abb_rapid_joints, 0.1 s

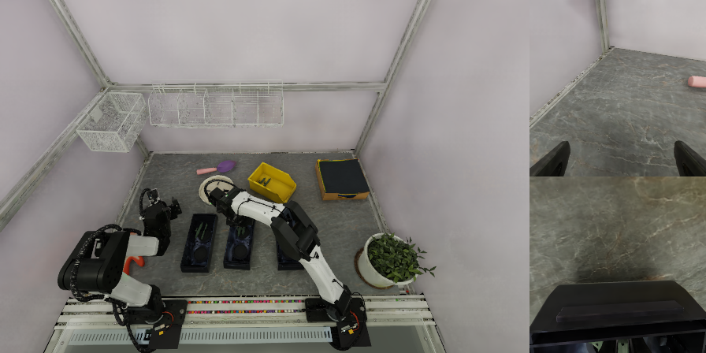R joints 52 129 105 -63 17 55, 318 17 37, 25 -13 -96, -8 -99 12, 10. L joints -1 89 20 50 -24 -7, 378 361 96, 87 38 -31, 39 -92 -3, 92. Camera -121 -68 877, 63 0 -78, -1 -100 -1
T_ROB_R: MoveAbsJ [51.6,129.3,105.3,-62.7,17.0,54.8], vmax, fine, tool0;
T_ROB_R: g_MoveTo 9.6;
T_ROB_L: MoveAbsJ [-1.4,89.2,20.1,50.0,-23.6,-6.6], vmax, fine, tool0;
T_ROB_L: g_MoveTo 91.6;

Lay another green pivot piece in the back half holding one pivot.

T_ROB_R: MoveAbsJ [51.5,129.6,104.9,-63.8,17.8,54.6], vmax, fine, tool0;
T_ROB_R: g_MoveTo 4.2;
